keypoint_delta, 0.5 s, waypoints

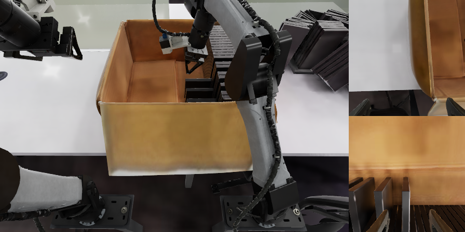R 44 399 512, -24 97 1, -3 -2 100, 50. L -272 247 358, 3 88 47, 100 -2 -2, 93. Camera 565, -1 80 59, 100 1 0

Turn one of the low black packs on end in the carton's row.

R489528502520502506523506482
